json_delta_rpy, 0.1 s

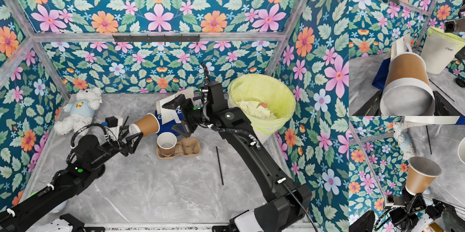R 324 -49 339, 33 82 -47, -36 -35 -86, 90. L 314 86 261, 72 -69 -10, -65 -72 26, 65. Camera -113 -57 895, 62 -1 -78, -1 -100 0

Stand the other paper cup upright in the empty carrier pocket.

{"right": {"grip": 1.00}, "left": {"position": {"x": -0.2, "y": -4.3, "z": 2.1}, "rotation": {"roll": -0.9, "pitch": -0.9, "yaw": 0.0}, "grip": 0.70}}
